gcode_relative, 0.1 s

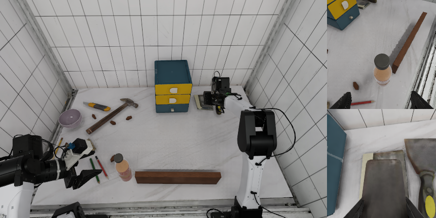R 581 -285 84, 69 9 -72, 1 -99 -11, 47. L 149 212 244, 42 -71 -57, -87 -50 -1, 72. Camera -93 -14 805, 64 -1 -77, -2 -100 0

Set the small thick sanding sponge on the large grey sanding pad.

T1 G91 G1 X-0.2 Y-0.6 Z-13.3 A0.3 B0.5 C-0.2 S1.2
T2 G91 G1 X0.0 Y0.0 Z0.0 A0.0 B0.0 C0.0 S71.7
